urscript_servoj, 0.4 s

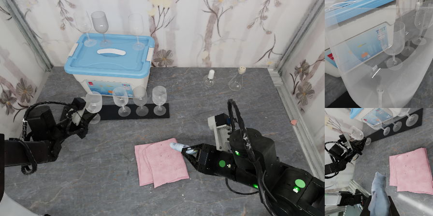R joints 44 52 40 -19 -10 54, 206 -64 212, 48 71 -52, 16 -65 -74, 21. L joints 9 99 33 39 41 31, 407 267 96, 78 -53 -34, -61 -77 -21, 7. Camera -6 -2 712, 58 2 -81, 2 -100 -1
servoj([0.7693, 0.9140, 0.6990, -0.3378, -0.1769, 0.9389]) # right
rq_move(198) # right
servoj([0.1615, 1.7201, 0.5693, 0.6879, 0.7187, 0.5392]) # left
rq_move(237) # left

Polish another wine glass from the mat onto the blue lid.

servoj([0.9016, 1.1351, 0.6994, -0.0938, -0.0525, 1.0161]) # right
rq_move(255) # right
servoj([0.0020, 1.4788, 0.5638, 0.1654, 0.6283, 1.0785]) # left
rq_move(255) # left
